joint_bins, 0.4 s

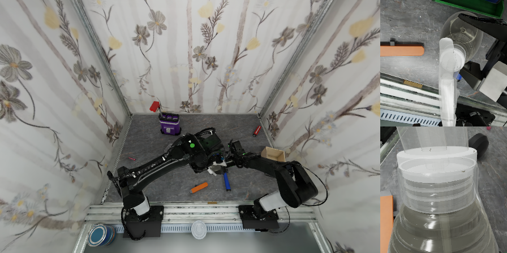R joints 22 87 40 -13 -60 -68, 218 -58 112, -11 90 -43, 97 20 17, 69. L joints -63 95 105 -81 1 -93, 161 -8 262, 15 -28 -95, 46 -83 32, 30. Camera -112 73 897, 63 -2 -78, -1 -100 1

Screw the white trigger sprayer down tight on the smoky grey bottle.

129 130 122 137 119 131 76 128 128 128 128 129 129 78
